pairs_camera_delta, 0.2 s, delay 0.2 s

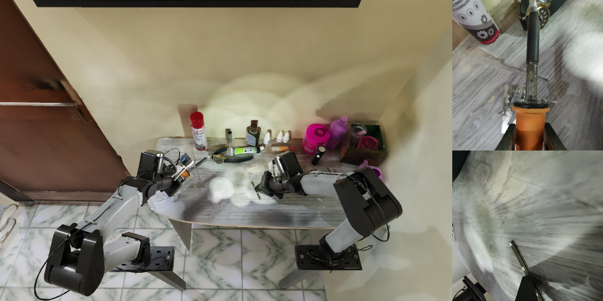R 120 145 1013, -61 26 75, 74 53 42, 0. L -165 97 969, 40 -2 91, 66 70 -28, 28. Camera 949, -1 -53 -84

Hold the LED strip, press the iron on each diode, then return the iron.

R: position x=+2 y=+2 z=+2 rotation rx=-0.7 ry=+1.4 rz=-0.2 | L: position x=-62 y=+17 z=+21 rotation rx=+5.7 ry=+9.5 rz=-5.3 grip=-28
